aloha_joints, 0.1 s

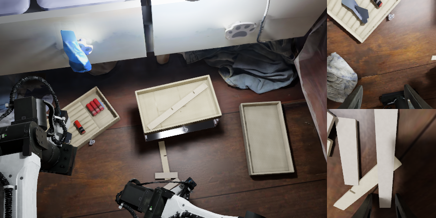R joints 60 108 65 -47 0 117, 161 28 14, 0 0 -100, -84 -54 0, 35. L joints 3 98 92 -84 0 18, 306 265 180, -1 0 -100, -26 -97 0, 60. Camera 143 26 967, 32 -5 -95, -14 -99 0
[0.047, 1.719, 1.604, -1.466, -0.001, 0.310, 0.63, 1.046, 1.889, 1.132, -0.816, -0.003, 2.039, 0.37]

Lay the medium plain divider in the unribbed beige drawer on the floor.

[0.047, 1.719, 1.604, -1.466, -0.001, 0.310, 0.64, 1.044, 1.950, 1.096, -0.735, -0.004, 2.045, 0.36]
